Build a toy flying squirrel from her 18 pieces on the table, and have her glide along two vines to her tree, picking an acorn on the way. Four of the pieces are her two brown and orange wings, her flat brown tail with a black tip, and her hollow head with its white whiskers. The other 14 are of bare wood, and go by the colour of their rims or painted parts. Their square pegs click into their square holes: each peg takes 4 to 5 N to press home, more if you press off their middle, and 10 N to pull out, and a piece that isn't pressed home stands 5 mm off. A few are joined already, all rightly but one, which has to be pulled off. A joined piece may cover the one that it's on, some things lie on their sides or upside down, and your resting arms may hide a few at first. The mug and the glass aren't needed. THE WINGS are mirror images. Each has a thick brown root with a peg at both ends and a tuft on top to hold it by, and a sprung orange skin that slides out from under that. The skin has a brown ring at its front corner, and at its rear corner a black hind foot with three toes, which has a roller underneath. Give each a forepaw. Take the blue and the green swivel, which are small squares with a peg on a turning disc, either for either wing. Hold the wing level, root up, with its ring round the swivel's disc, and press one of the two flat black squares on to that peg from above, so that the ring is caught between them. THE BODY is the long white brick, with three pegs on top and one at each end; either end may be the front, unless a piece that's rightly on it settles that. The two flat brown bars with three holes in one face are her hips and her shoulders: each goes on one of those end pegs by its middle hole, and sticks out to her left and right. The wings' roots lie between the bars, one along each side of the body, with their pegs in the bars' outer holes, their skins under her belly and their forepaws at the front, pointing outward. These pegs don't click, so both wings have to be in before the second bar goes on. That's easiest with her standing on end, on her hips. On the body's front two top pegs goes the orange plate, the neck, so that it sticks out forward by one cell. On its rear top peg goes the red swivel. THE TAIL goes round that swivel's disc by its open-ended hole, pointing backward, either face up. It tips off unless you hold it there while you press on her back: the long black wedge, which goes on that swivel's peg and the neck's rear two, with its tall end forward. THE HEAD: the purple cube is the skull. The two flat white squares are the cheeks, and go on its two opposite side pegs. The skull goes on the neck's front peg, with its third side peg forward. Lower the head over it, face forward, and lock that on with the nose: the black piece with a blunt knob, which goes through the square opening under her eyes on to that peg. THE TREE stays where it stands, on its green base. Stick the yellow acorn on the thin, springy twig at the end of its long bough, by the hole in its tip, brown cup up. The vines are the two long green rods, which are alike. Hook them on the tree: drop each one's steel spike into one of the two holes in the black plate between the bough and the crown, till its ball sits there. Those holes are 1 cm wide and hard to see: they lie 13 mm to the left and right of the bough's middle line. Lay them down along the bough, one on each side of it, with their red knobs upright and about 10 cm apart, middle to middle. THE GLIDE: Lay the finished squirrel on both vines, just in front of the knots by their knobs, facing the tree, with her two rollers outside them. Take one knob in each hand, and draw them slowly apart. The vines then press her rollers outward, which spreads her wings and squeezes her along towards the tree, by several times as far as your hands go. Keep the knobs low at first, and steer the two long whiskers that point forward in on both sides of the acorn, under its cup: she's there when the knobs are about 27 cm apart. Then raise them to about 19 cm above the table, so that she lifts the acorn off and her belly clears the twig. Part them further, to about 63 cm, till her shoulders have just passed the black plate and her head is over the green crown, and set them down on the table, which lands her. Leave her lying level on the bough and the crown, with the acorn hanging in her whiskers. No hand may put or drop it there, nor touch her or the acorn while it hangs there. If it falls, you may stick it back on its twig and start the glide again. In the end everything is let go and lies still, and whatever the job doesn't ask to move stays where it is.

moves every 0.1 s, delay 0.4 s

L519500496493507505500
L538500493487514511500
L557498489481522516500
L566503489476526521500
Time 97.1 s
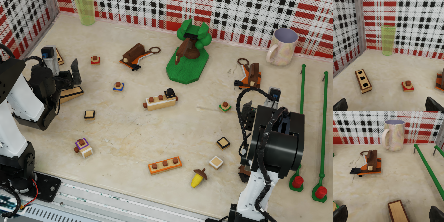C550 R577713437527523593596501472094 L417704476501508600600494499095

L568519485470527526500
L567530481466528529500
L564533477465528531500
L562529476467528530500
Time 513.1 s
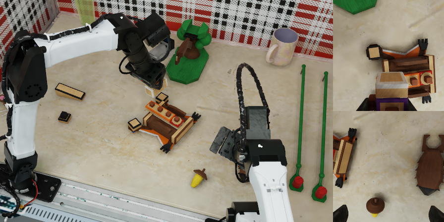C550 R547708390498584555589527463094 L492702446524595518575494434042

R509514501499503496500 L496507499499497503490
R506511498498503498500 L496506499499497503490
R505510495498502499500 L497506499500497502490
R504510493497502500500 L497506499500497502490
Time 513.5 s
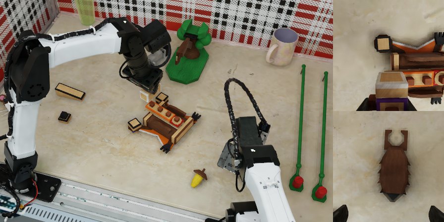C550 R557719388521586546589503455094 L489706445517597519579498438042

R504510491496502500500 L497506499500497502490
R503511490496502500500 L498504499500498502490
R502511490495502500500 L498503500
R502511490496502500500 L498503500
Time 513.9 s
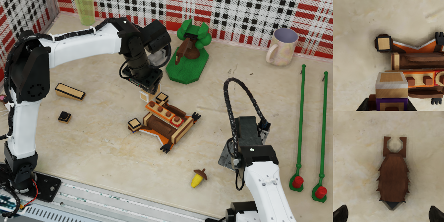C550 R558719390523585548589502454094 L488706445516597518579498439042

R502511490495502500500 L498503500
R502511490496502500500 L498503500
R502511490495502500500 L498503500
R503511490495502500500 L499503499
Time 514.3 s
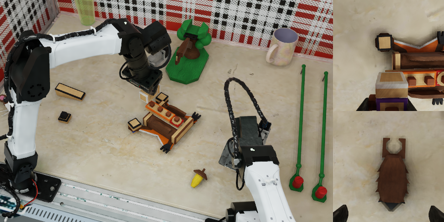C550 R558719390523584548589502454094 L488707445516597519579499439042

R503511490496503500500 L499503499
R502511490496502500500 L499502499
R502511490496502500500 L499502499
R503511490495503500500 L499502499
R503511490495503500500 L499501499
R502511490496502500500 L499501499
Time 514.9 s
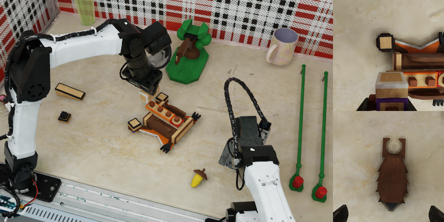C550 R558719390523584548589502454094 L488707445515597519580499440042

R502511490496502500500 L499502499
R502511490496503500500 L499502499
R502511490496503501500 L499502499
R502511490496502501500 L499501499
R502511490495502501500 L499502499
R501511490496502501500 L499501499
R501511490496502501500 L499501499
R501511490496502501500
R501511490496502501500
R501511490496502501500
R501511490495502501500
R501510491496502501500
R501507493497502501500
R501506494497502501500
R501505494497502501500
R501505494497501501500
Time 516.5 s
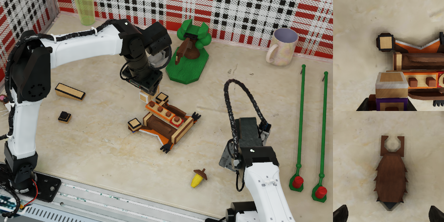C550 R558720389524585548589501454094 L488707445515597519580500440042

R501505494497501501500
R500505494497501501500
R499505495497501501500
R499505495497501501500
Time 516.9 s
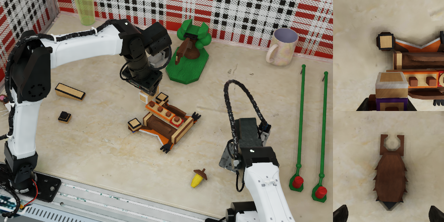C550 R558721389524585547589501454094 L488708445514597519580500440042

R500505494497501501500
R500505494497501501500
R500505494497501501500
R499505495497501501500
R499505495
R500505495497501501500
R500505494497501501500
R500505494497501501500
R499505495497501501500
R499505495
R500505495497501501500
R500505494497501501500
R500505494497501501500
R499505495
R499505495 L501501500
R499505495 L501502499
R500505495497501501500 L502504499
R500505494497501501500 L503507498
R500505495 L504510498
R499505495 L504512498
R499505495 L503512499
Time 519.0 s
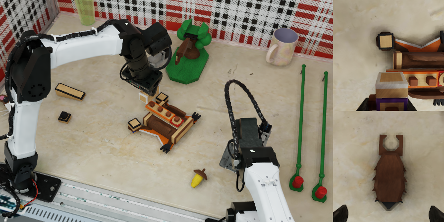C550 R559721389524585547588501453094 L488708445514597519580500440042

R499505495 L503511500
R500505495 L504511501
R500505495 L504510501
R500504495 L504509501
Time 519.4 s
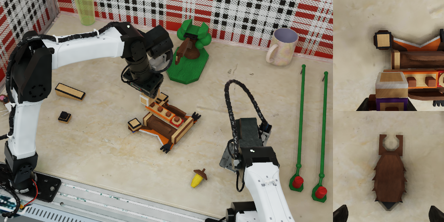C550 R559721389524585547588501453094 L488709444513597518580500440042

R499504495 L503507501
R499504496 L502505501
R499504496 L501504501
R500503496 L501504501
